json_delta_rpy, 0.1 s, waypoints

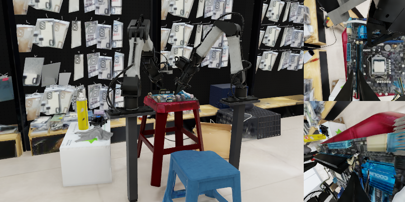R 270 -54 465, 17 49 -85, -29 -80 -52, 0. L 325 16 503, -5 -49 -87, -99 11 0, 10. Camera -1019 617 784, 90 -36 -25, -37 -93 1

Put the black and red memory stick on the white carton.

{"right": {"position": {"x": -12.3, "y": -16.7, "z": -21.5}, "rotation": {"roll": -3.6, "pitch": 2.4, "yaw": -0.7}}, "left": {"position": {"x": -3.9, "y": 0.9, "z": -3.4}, "rotation": {"roll": 0.2, "pitch": 0.3, "yaw": -0.3}}}
